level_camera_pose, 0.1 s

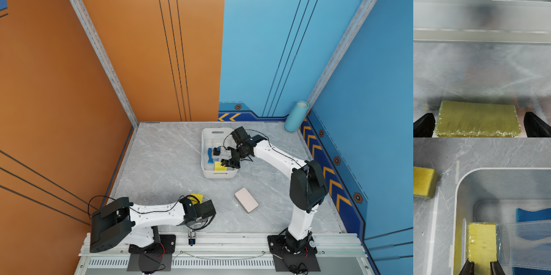R 72 754 444, -60 80 2, -1 -3 100, 14. L -75 866 239, -3 94 34, -100 -1 -4, 92. Camera 881, -1 77 64, 100 1 0
R518689361440580502499497600014 L481716310497594534400499496092

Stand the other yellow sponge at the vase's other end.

R518693362441581500499500600012 L481717309497594533400499495052
